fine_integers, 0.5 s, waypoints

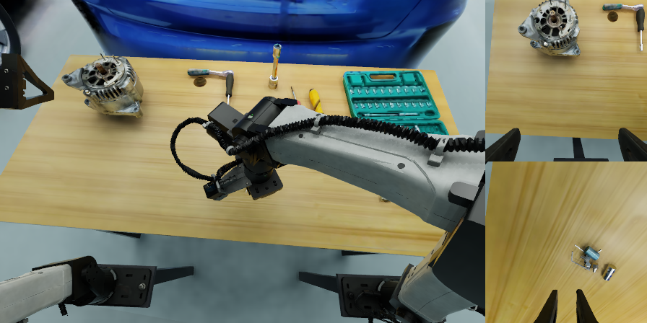R 225 -23 71, -1 -1 -100, 91 41 -1, 19. L 279 357 316, 46 0 -89, -1 -100 -1, 94. Camera 57 -3 575, 41 3 -91, 4 -100 -2
22507,-2260,7059,17066,26350,-229,1944,27893,35662,31554,-30457,164,-7480,9400

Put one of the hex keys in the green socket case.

22920,-1278,4586,17358,26169,-120,1838,27887,35659,31566,-30457,170,-7486,9400
